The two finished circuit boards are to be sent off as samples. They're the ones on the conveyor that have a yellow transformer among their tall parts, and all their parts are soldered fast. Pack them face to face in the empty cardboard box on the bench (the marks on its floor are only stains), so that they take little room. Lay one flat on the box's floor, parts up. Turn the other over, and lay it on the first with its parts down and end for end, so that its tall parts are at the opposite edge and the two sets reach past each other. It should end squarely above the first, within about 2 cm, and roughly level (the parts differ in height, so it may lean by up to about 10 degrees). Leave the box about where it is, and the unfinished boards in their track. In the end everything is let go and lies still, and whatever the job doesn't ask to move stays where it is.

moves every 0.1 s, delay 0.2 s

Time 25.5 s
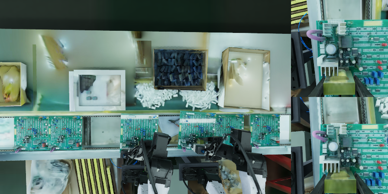C593 R575689193453588499508505600043 L504688191470595499503502600043

R521485542504520502490 L529481531517504486490
R521484543504522503490 L529479530517504486490
R522484542503523503490 L530477530517505486490
R523484542503524503490 L531476530517505485490
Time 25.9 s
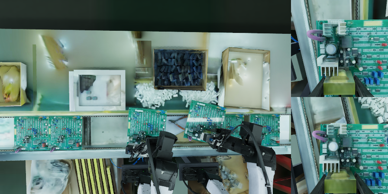C593 R582689204454588507523504597043 L512687198480597510506490599043

R523484542503524503490 L531475530517505485490
R523484543504524502490 L532474530518505485490
R524483542503525502490 L532473529518506485490
R525483542503525502490 L532473529518506484490
